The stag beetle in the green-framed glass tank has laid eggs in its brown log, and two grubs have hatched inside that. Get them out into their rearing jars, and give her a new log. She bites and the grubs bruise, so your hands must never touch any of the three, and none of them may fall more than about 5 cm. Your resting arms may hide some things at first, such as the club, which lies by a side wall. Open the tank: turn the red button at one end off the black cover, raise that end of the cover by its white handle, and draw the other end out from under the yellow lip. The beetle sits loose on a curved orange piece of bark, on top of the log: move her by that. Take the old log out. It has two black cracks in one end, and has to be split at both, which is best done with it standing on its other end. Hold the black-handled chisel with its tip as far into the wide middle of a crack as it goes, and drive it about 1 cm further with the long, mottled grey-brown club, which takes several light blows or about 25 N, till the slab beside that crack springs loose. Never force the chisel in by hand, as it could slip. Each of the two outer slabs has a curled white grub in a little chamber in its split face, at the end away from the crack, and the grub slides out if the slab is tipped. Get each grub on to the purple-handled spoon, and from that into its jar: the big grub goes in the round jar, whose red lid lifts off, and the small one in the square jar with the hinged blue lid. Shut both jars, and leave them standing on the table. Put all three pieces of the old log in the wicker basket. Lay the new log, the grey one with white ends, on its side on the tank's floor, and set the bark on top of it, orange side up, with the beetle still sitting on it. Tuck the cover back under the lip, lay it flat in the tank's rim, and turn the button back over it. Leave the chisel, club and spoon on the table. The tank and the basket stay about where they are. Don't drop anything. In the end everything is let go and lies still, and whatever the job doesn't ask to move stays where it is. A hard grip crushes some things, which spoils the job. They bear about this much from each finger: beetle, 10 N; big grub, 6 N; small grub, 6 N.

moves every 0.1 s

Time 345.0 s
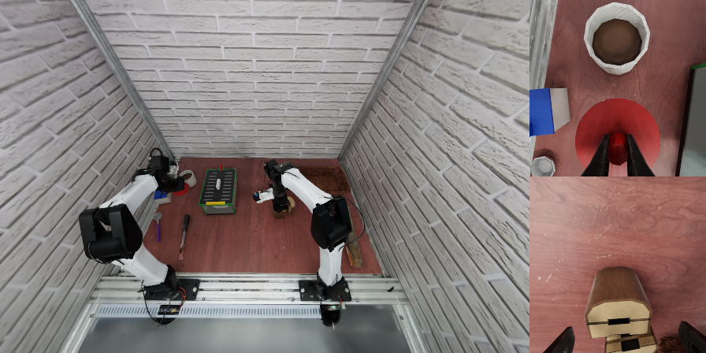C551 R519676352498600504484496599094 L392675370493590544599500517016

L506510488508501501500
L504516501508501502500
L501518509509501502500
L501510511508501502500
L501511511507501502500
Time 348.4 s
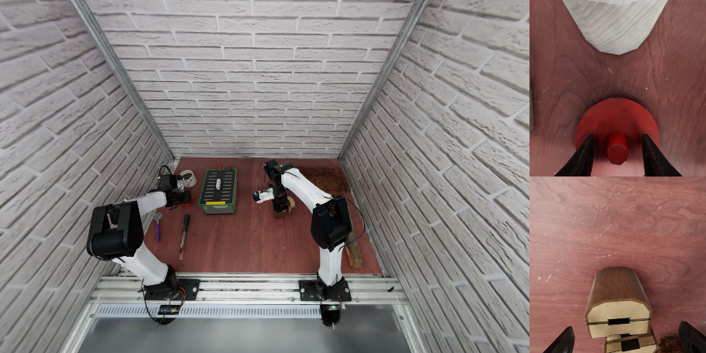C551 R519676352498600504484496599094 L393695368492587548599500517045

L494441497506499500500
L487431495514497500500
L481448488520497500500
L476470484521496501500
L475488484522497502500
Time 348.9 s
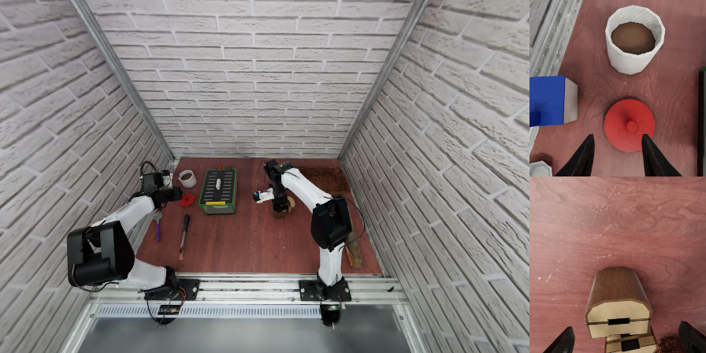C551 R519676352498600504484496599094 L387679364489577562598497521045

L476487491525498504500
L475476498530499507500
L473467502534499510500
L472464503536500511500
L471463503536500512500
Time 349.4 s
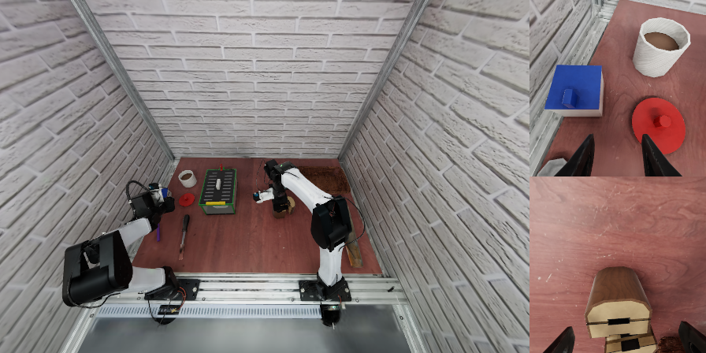C551 R519676352498600504484496599094 L377682357481558579597496526045

L472462502536500513500
L474462502534500513500
L482466504527501511500
L486470504524502510500
L488473503523502510500
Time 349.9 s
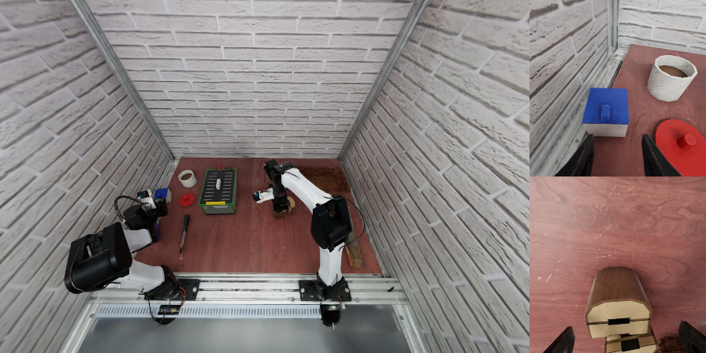C551 R519676352498600504484496599094 L369678356475532591596498527045

L488481500520501509500
L492482499516501507500
L496479502513501506500
L498480503511501505500
L499490502508501503500
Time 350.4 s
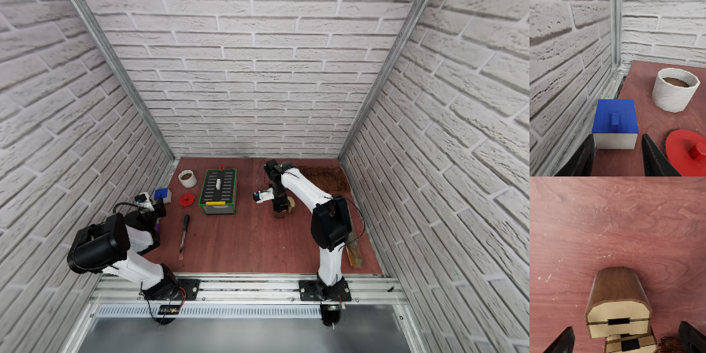C551 R519676352498600504484496599094 L366677356473519595596500527045

L499499500505501501500
L499501499504501501500
L499496499504500501500
L499493500504500501500
L499492500504500501500
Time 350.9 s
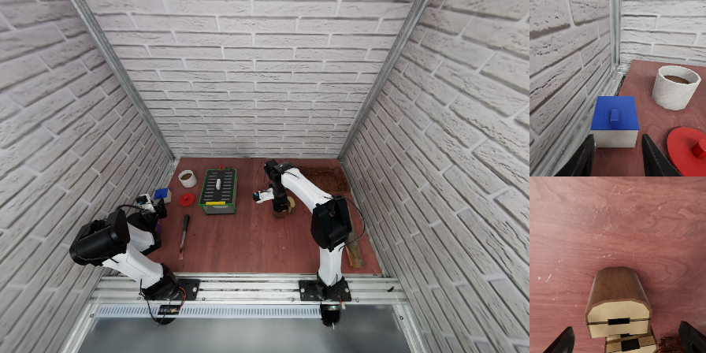C551 R519676352498600504484496599094 L366680356474518595596501526045

L499493500503500500500
L499494500
L499495500
L499495500
L499495500
L499495500
L499495500
L499495500
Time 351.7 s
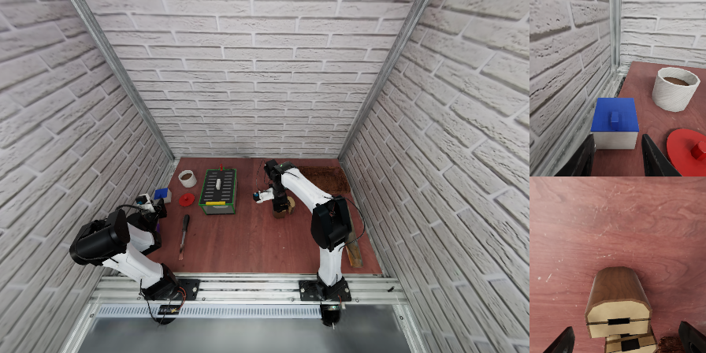C551 R519676352498600504484496599094 L366679356474517595596500526045

L499495500
L500496500
L500496500
L500496500
L500496500
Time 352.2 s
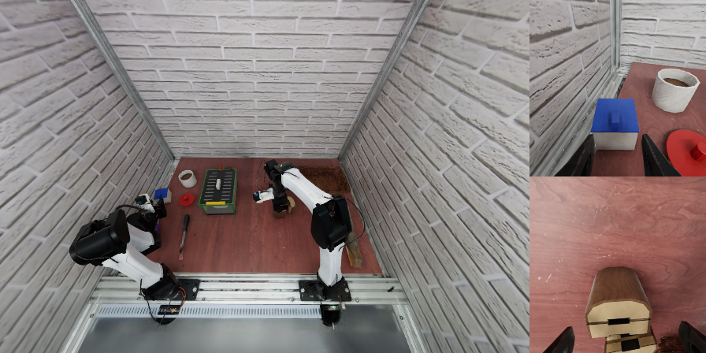C551 R519676352498600504484496599094 L366679356474516595596500526045

L500497500
L500497500
L500497500
L500497500
L500497500
L500497500
L500497500
L500497500
L500497500
L500497500
L497501508
L494505515
L492507520
L493508516
L496508513
L498508512
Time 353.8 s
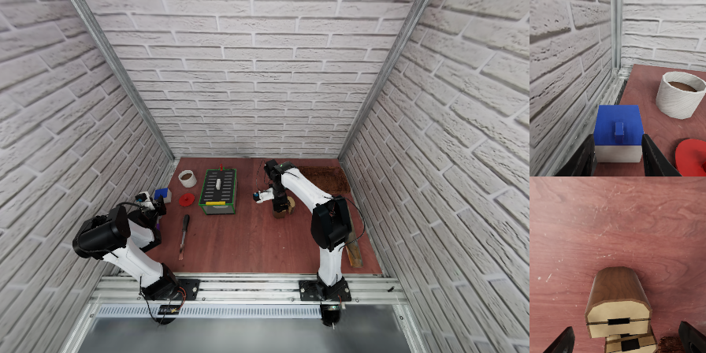C551 R519676352498600504484496599094 L364680360474515596597500526045

L497509513
L496510512
L496508511
L496508511
L497509512
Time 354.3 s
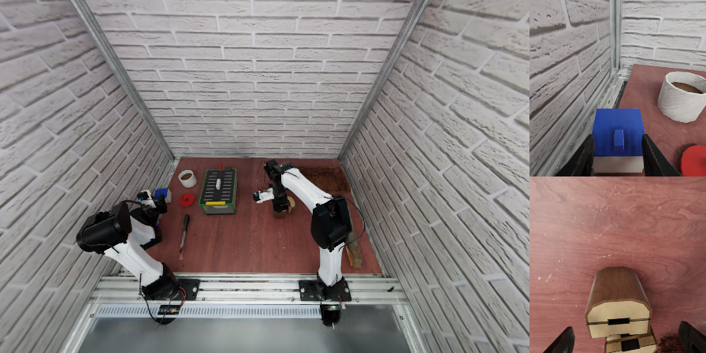C551 R519676352498600504484496599094 L363681363475514596597500526045

L498508509
L498507507
L498505504
L498505504
L498506504
L498506504
L498505504
L499506504
L498506504
L498506504
L499506504
L499506504
L499505504
L499506504
L499506504
L499506504
L499506504
L499506504
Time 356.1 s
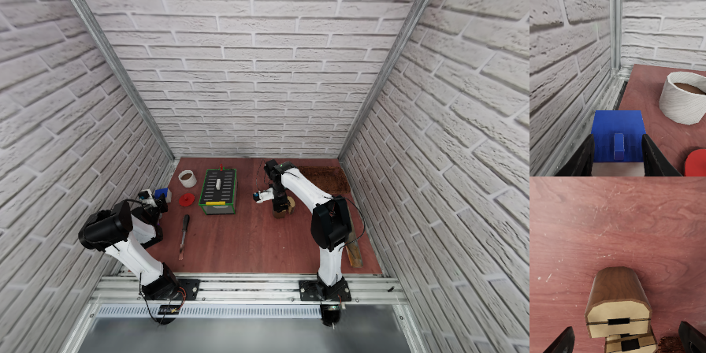C551 R519676352498600504484496599094 L362682365474514596597500526045

L499505503
L499503501
hold
hold
hold
L500500500500500500495
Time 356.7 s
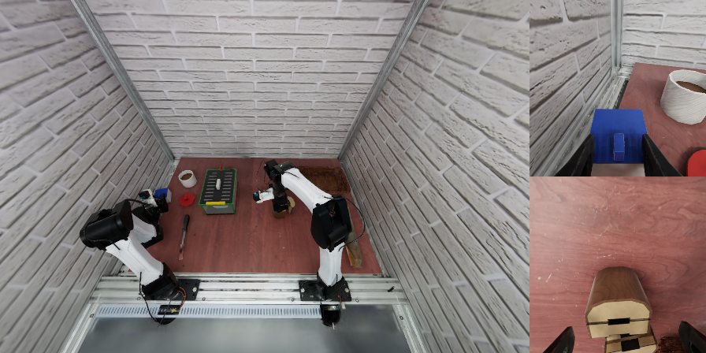C551 R519676352498600504484496599094 L362683365474515595596500527044

L500500500500500500495
L500500500500500500490
L500500500500500500490
L500500500500500500490
L500500500500500500490
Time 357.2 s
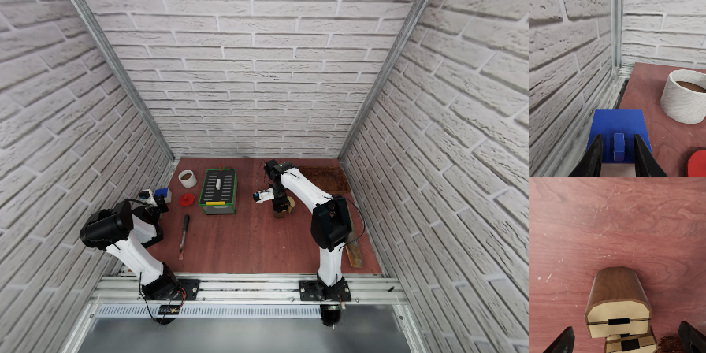C551 R519676352498600504484496599094 L362683365474515595596500527028

L500500500500500500490
L500500500500500500490
L500500500500500500490
L500500500500500500490
L500500500500500500492
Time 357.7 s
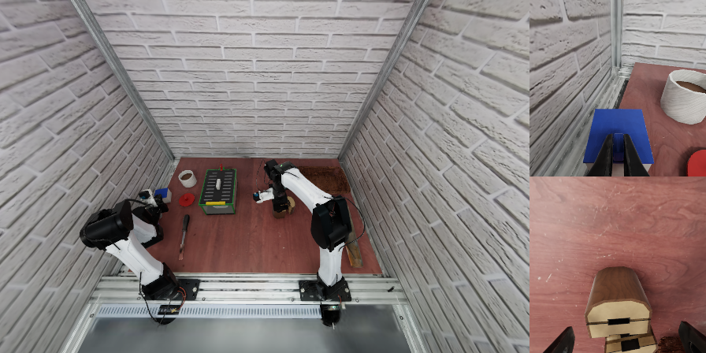C551 R519676352498600504484496599094 L362683365474515595596500527010

L500500500500500500494
L499500500500500500495
L499500500500500500495
L499500500500500500495
L499500500500500500505
hold
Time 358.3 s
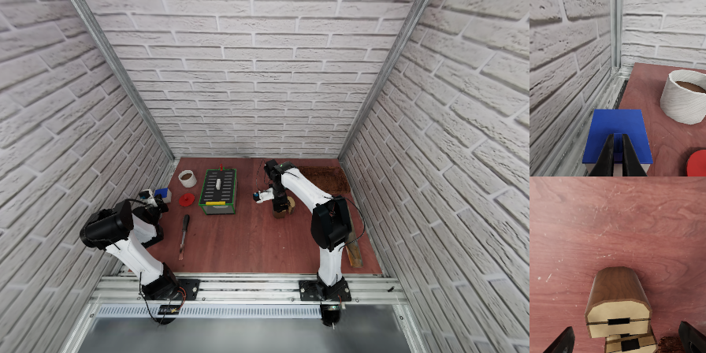C551 R519676352498600504484496599094 L362683365474515595596500526008

L499497501493500498500
L499495503487500497500
L499493503480500495500
L500493503477500494500
L500493503475500494500
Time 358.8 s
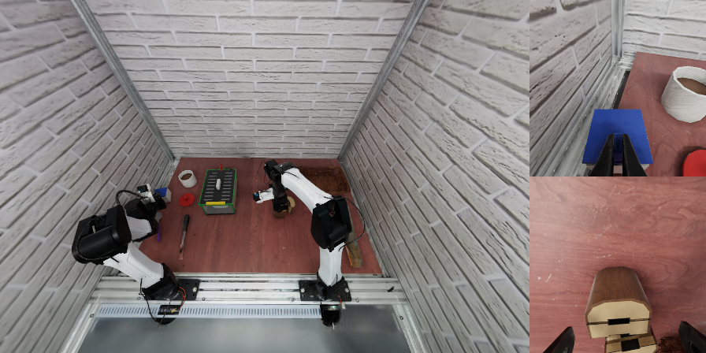C551 R519676352498600504484496599094 L361681367475532591596498527008

L501494503475501495500
L502494502475501495500
L502494500475501495500
L503495499474501494500
L503495497474501494500
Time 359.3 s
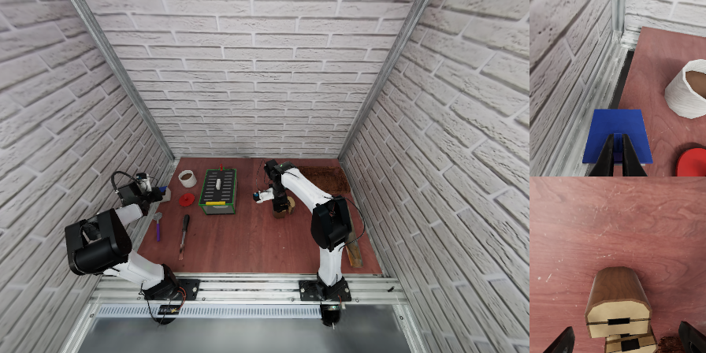C551 R519676352498600504484496599094 L360678371478558578596499528008

L504495497474501494500
L504497497474501494500
L504500499474501493500
L504501498474502493500
L504500497474502493500
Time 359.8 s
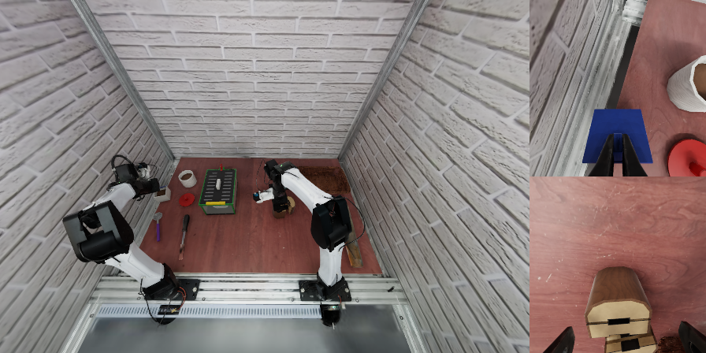C551 R519676352498600504484496599094 L358675374484580558596499528008

L505499496474502493500
L506499494475502494500
L507500492476502494500
L507500489479501494500
L507501489479501494500
